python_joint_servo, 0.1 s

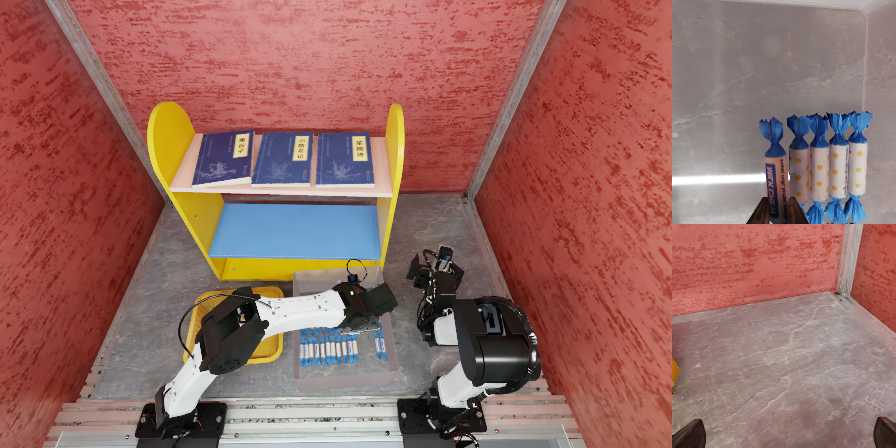R joints -1 91 15 62 11 6, 372 -344 115, 95 -21 -23, -23 -97 -5, 93. L joints -66 129 98 -44 -14 -70, 232 -129 32, 32 -14 -94, 6 -98 17, 12. Camera -118 -62 887, 63 0 -77, -1 -100 -1
right.servo_j([-0.016, 1.586, 0.255, 1.090, 0.192, 0.103])
right.gripper.move(0.093)
left.servo_j([-1.155, 2.252, 1.711, -0.762, -0.239, -1.217])
left.gripper.move(0.012)

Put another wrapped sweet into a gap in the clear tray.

left.servo_j([-1.158, 2.259, 1.706, -0.769, -0.250, -1.224])
left.gripper.move(0.007)
